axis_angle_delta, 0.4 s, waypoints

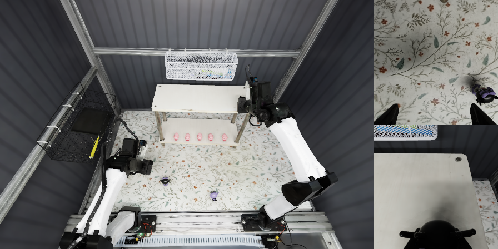R 437 -209 373, 83 -2 -56, -2 -100 0, 36. L 231 277 143, 41 -9 -91, -22 -98 0, 82. Camera -118 70 885, 64 -1 -77, -1 -100 1

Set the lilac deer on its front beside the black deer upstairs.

right position: 0.1 0.1 0.1; rotation: 0.58 -0.65 0.48 0.4; gripper: 8.2
left position: 0.0 0.0 0.0; rotation: -0.49 0.43 -0.76 0.2; gripper: 8.2
